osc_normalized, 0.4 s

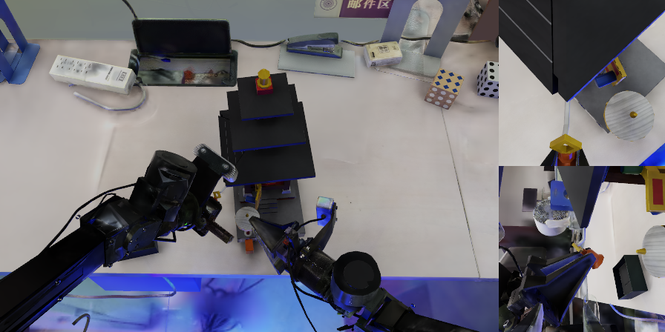R 268 -7 178, 66 74 -12, -3 -14 -99, 26. L 324 69 147, 48 -39 -79, -64 -77 -1, 14. Camera 0 -2 862, 48 1 -88, -1 -100 -1

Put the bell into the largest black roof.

[0.000, 0.000, 0.000, 0.000, 0.000, 0.000, 0.40, 0.014, -0.012, 0.001, -0.003, -0.012, -0.008, 1.00]
